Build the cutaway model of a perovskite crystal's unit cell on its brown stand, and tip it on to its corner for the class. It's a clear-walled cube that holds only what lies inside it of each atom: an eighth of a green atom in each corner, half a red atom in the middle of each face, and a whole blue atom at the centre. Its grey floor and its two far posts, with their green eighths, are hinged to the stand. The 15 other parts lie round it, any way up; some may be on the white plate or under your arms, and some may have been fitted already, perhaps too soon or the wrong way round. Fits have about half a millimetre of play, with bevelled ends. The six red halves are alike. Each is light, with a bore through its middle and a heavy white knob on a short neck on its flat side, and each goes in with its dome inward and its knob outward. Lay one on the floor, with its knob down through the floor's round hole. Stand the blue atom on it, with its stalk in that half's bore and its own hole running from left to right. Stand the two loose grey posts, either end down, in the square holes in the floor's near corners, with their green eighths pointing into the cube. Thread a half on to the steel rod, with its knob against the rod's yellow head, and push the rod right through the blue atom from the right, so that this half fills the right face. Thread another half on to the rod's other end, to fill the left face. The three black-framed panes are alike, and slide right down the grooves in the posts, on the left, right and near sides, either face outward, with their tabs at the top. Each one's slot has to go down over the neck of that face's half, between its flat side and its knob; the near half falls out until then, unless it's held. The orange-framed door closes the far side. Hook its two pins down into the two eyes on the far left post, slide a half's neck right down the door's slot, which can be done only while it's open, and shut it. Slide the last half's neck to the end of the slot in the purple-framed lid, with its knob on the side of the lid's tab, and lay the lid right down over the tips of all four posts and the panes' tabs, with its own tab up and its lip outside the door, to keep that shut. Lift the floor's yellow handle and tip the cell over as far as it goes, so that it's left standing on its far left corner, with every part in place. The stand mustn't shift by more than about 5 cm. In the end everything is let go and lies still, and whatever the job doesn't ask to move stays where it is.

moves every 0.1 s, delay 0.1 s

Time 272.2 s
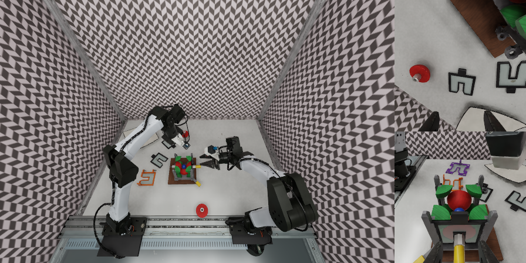C551 R503659329404528501501498600035 L467659360501598520436516425043

L487529526499503509500
L488523521499502507500
L487526520499501507500
L487528519499501508500
L487530521499502508500
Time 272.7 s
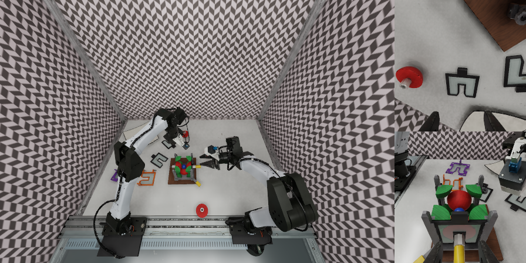C551 R503659329404528501501498600035 L465669367494598519433510427043

L488527518499501507500
L487524513499501506500
L488518511499500505500
L489517509499500505500
L488521507497500506500
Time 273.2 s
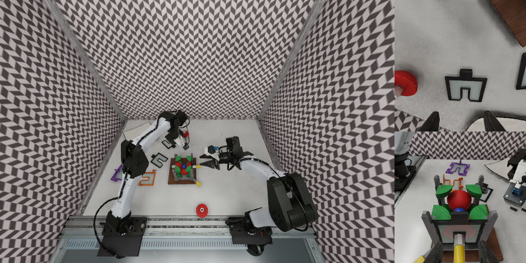C551 R503659329404528501501498600035 L463679373488598519431506428043

L489518506498500505500
L490513505498500504500
L490509505499500503500
L490511503498499504500
L490512503498499504500
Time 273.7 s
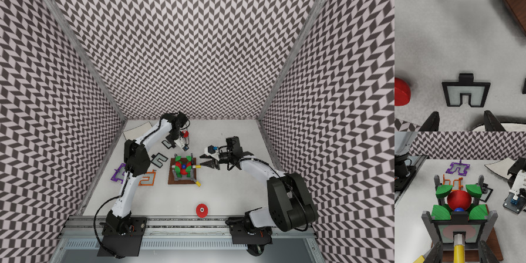C551 R503659329404528501501498600035 L462683375486597518430503429043

L490513503498499504500
L491509502498499503500
L491505502498499503500
L492504500498499503500
L492503500498499503500
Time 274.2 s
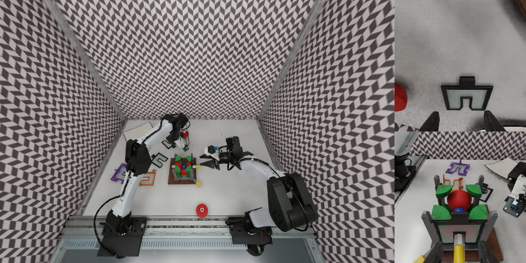C551 R503659329404528501501498600035 L461686376485597518430502429043

L491503497497499503500
L491503497497499503500
L492503497497499502500
L494502497
L496501498
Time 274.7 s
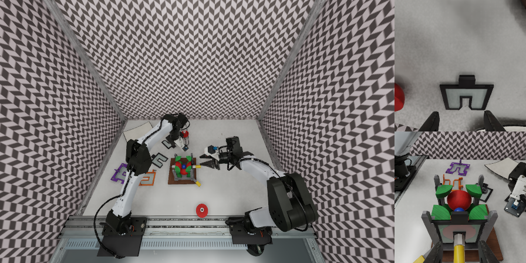C551 R503659329404528501501498600035 L460686377483597517431501428043

hold
hold
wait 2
L501504502501501500500
L502509503501501499500
L501513502
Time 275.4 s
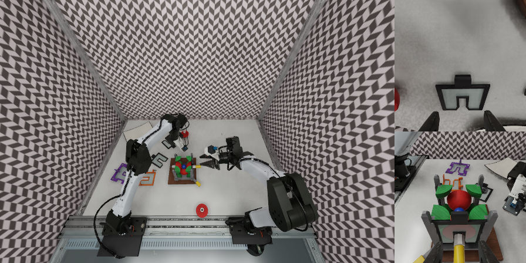C551 R503659329404528501501498600035 L459687376482597516430499428043

L500516501
L499515502
L499513503
L499509505
L500505506503500498500
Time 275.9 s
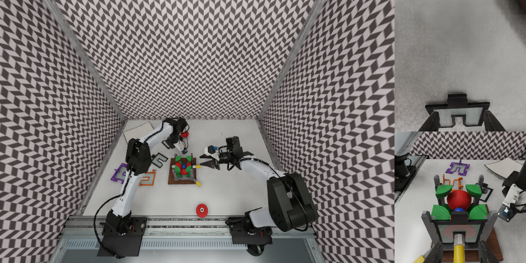C551 R503659329404528501501498600035 L458695375481597513430496429043

L501502507503500498500
L500502507503500498500
L500502505
L499505504
L499508502
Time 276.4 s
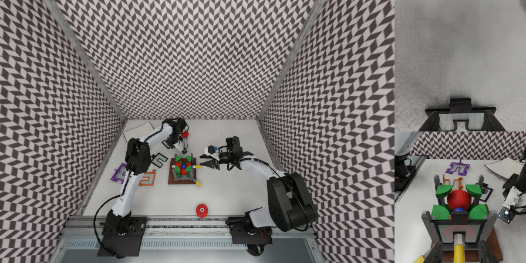C551 R503659329404528501501498600035 L457697377482597515430498428043

L499508501
L498508501
L497508502500500499500
L498506502
L499504502
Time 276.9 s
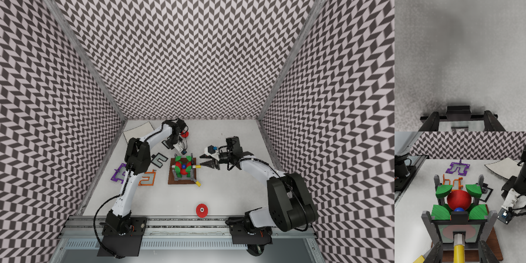C551 R503659329404528501501498600035 L456699377482597515430498428043

L501504501
L502504500
L502504500
L501504500
L501504499
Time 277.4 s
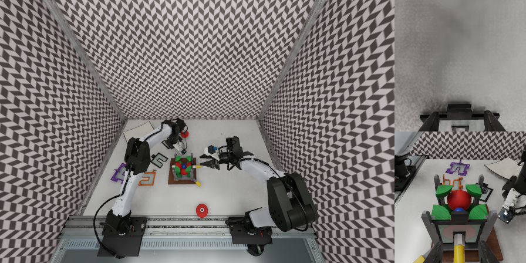C551 R503659329404528501501498600035 L456699378482597516430499428043

L500502499
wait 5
L502501500
L505502500
L504502500
L504501501
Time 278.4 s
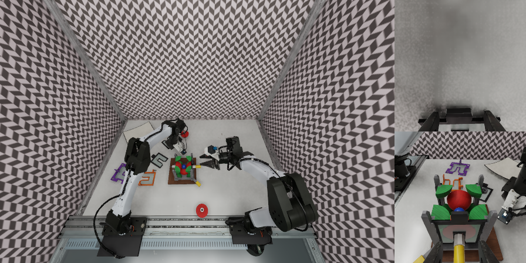C551 R503659329404528501501498600035 L456700378482597516430499428043

L502501501
L502501501
L502501501
L502501501
L502501501
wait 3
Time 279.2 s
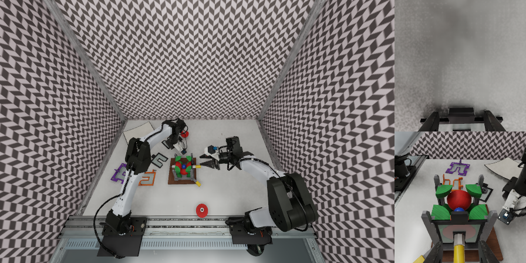C551 R503659329404528501501498600035 L456700378482597516430499428043

hold
L501501500500500500466
L501501500500500500466
L501501499500500500482
L501501500500501500487
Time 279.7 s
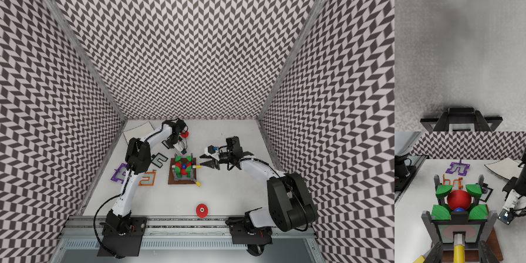C551 R503659329404528501501498600035 L456700378482597515431498428024

L501501500500501500487
L501501500500500500487
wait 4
L501493500
L501484500
L500476499
L499469498
L497462497
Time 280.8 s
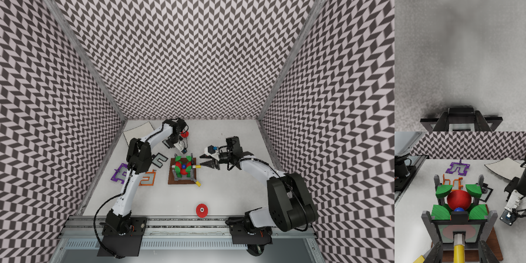C551 R503659329404528501501498600035 L457698379483597516430499428024

L497460497
R497496498499501498500 L497461494499497497490
R495493497497501496500 L498463490499494493490
R492488495496504493500 L501458485498490487490
R489480494496505491500 L503448485500488482490
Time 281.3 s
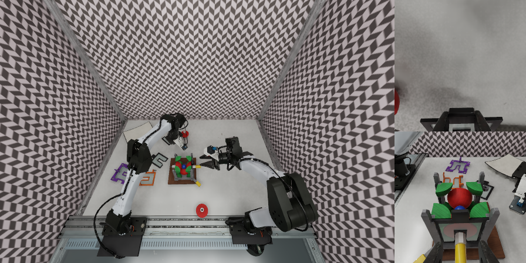C551 R502661328405532501502502600035 L459690378487598514433502426024

R491477497499505493500 L503444488502489484490
R492477499499508492500 L504433490504488481490
R492482498497510489500 L505428489505486478490
R493486498497509491500 L504439490504489482490
R493482498499510491500 L504436489504488481490
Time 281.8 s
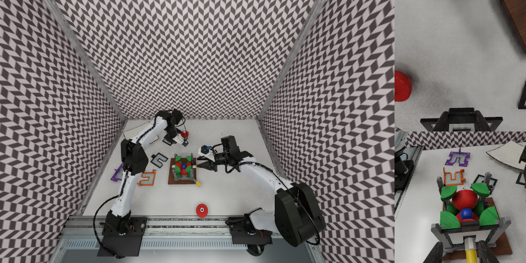C551 R498656324410543504507505600035 L463678374505599512445513418024

R493482497500511491500 L506435488504488479490
R493482497501509493500 L504443489503489482490
R493480497502511493500 L503437486503489479490
R493480497503514492500 L505434485504488477490
R491479494504516491500 L506431482503487474490
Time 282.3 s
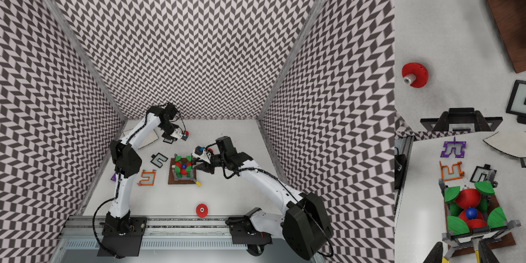C551 R495656320417555511517506598035 L465666370523597511459520411024

R492476494505518492500 L509426483504487472490
R495475498506522494500 L510426483504488470490
R497476499507524495500 L511429482503489469490
R498475500508525498500 L510432480501490469490
R500474501509526500500 L511432480501490469490
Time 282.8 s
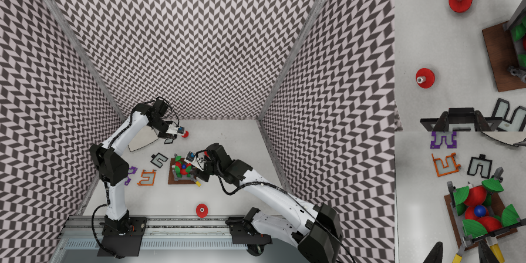C551 R491652313428564527533498594035 L468650363547587513481525405024

R501473502510528504500 L510433478501492469490
R502473501510529506500 L510434475501493468490
R504474501510529510500 L508435473500494468490
R504472502511529513500 L508436473500496467490
R504470503511529517500 L507439471500498467490
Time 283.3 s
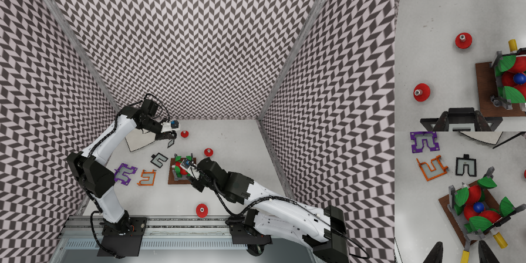C551 R490649307438562548554489584035 L471638354570571513499519402024

R503467502512528521500 L506443469500499467490
R502470500511526524500 L503449466500501468490
R502473498510525525500 L501452464500502469490
R502480497509521524500 L498461464500503472490
R501485496507518523500 L497468463500504475490
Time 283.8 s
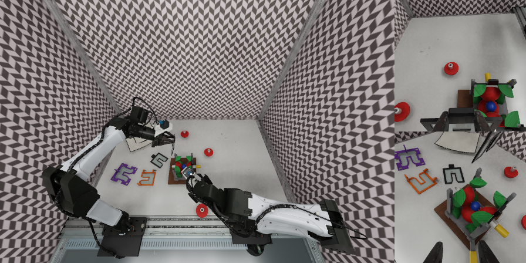C551 R489649301443549566571489570035 L471632342588548509507505400024

R503489498506515521500 L496475466501505478490
R502490499505514520500 L496478469502505480490
R502490501504512518500 L495480473504505483490
R501491502504510515500 L495481476505504485490
R501491503503508513500 L495479481507503488490
